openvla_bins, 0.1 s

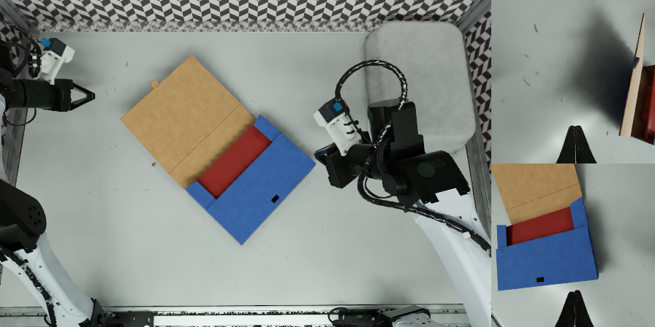R 147 -16 705, -50 -10 86, 77 -50 39, 0. L -353 -152 808, 60 -11 79, 80 16 -58, 0. Camera 851, 1 -25 -97

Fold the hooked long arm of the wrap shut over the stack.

129 128 128 128 128 128 0 131 130 131 126 131 130 0
